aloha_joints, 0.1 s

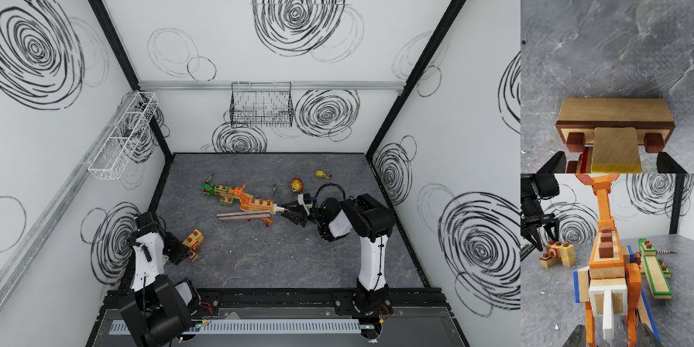R joints 17 121 36 88 -64 5, 320 -43 107, 14 99 2, 99 -14 -6, 37. L joints 31 63 38 -59 13 -115, 171 361 65, 21 -15 -96, 59 81 0, 65. Camera -126 65 886, 64 -1 -77, 0 -100 1
[0.538, 1.105, 0.662, -1.023, 0.233, -2.000, 0.70, 0.300, 2.118, 0.627, 1.528, -1.111, 0.088, 0.41]

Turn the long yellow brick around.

[0.528, 1.116, 0.650, -0.989, 0.229, -2.016, 0.70, 0.300, 2.118, 0.627, 1.528, -1.111, 0.088, 0.42]
